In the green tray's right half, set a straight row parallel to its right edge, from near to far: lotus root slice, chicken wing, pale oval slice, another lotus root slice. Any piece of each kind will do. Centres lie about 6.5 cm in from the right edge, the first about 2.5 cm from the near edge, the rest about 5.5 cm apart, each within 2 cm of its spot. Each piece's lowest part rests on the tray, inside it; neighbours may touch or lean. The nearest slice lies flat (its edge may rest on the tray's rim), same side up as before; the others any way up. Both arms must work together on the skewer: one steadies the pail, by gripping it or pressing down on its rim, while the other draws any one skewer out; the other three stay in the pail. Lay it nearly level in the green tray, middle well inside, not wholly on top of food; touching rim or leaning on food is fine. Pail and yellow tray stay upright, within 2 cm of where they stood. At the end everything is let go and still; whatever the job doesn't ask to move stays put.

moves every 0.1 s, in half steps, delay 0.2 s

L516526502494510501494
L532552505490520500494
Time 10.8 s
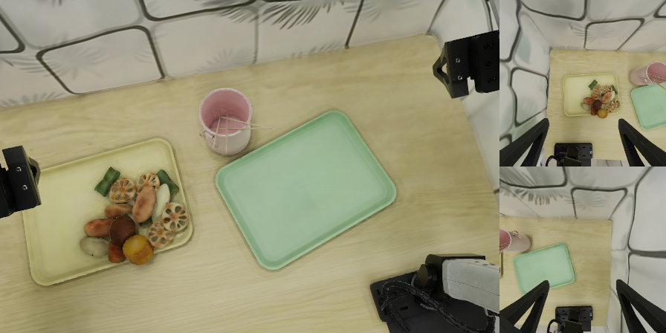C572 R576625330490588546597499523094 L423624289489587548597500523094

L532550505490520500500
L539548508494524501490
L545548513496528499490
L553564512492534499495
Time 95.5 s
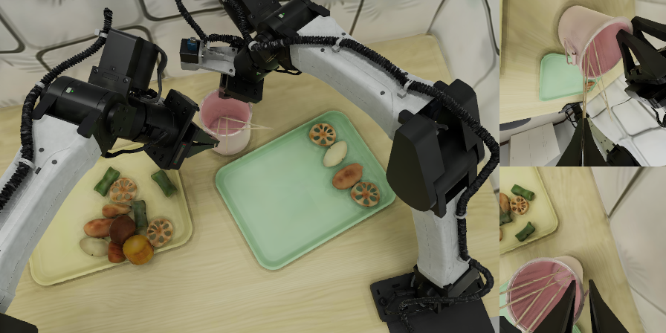C572 R488673345452587504510501600019 L488656313565575508547451574001

hold
R500498500500500500495
R500498500500500500495
R500498500500500500495
R500498500500500500495
R500498500500500500495
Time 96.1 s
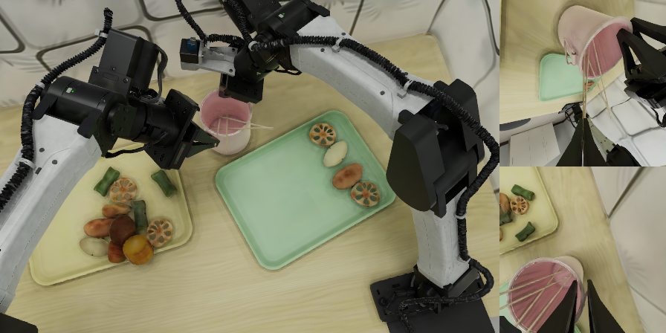C572 R488673345452587503510501600014 L488656313565575509547451574001

R500498500500500500495 L499500496
R502498502500500500495 L499500496
R502498502500500500495 L499500496
R502498500500500500495 L499500496
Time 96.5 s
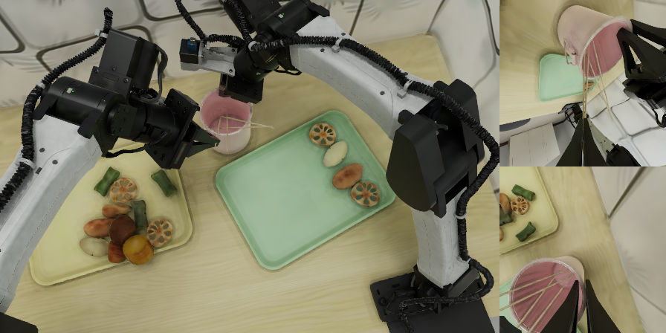C572 R488673345452587503509502600010 L488656313565575509547451574001

R500498500500500500508
hold
hold
hold
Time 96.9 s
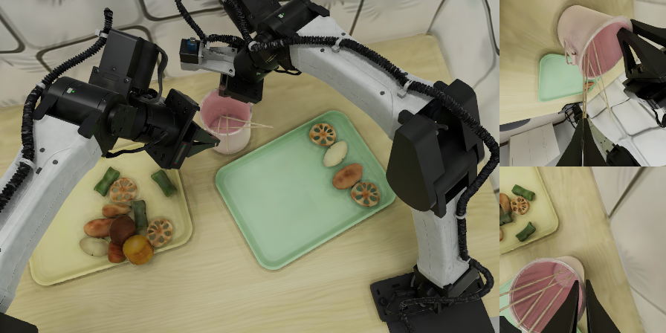C572 R488673345452587503509502600010 L488656313565575509547451574001

L500480486
L500462472
L501438456
L501416439
L499418441
L499412441
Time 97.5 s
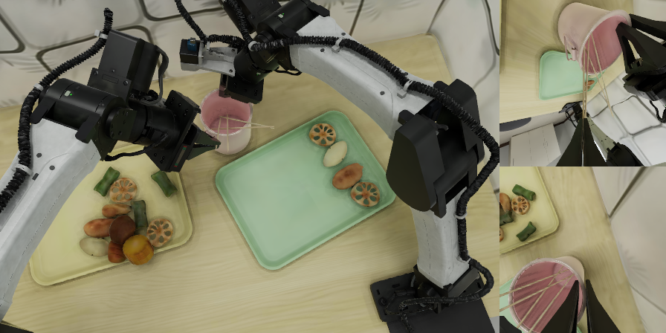C572 R488673344452588503509502600010 L488653310565575509547450573001

R499498504 L498410443
R499498504 L500416447
R497498504 L498412443
R498498502 L499408441
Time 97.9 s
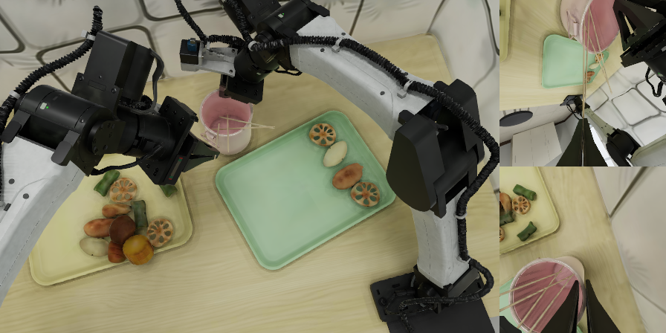C572 R488673344452588503509502600010 L489643303565576509548451573001

R497498504 L496414445
L496428431502500502500
L496442419507504507500
L494456430507504507500
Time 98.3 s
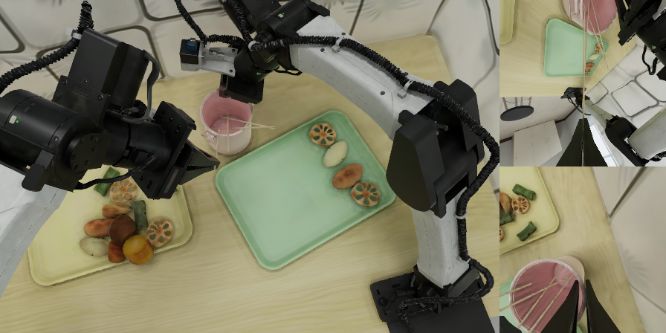C572 R488673344452588503509502600010 L490632296565576508548451572001

L492494434510504512500
L489530450518506515500
L493552454524508518500
L503544466534510515500
